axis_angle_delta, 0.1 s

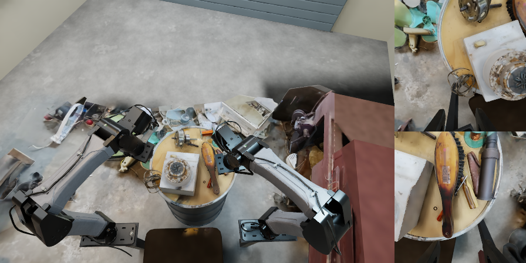R 209 -147 146, 24 12 -96, 18 -98 -7, 51. L 241 143 200, 22 -13 -97, -44 -90 2, 37. Camera -110 -46 925, 52 0 -86, -2 -100 -2

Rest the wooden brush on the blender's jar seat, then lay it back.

right position: 0.0 2.1 -2.7; rotation: -0.90 0.15 -0.40 0.9; gripper: 5.0
left position: 0.1 0.3 -0.3; rotation: 0.74 -0.05 0.67 1.3; gripper: 3.6
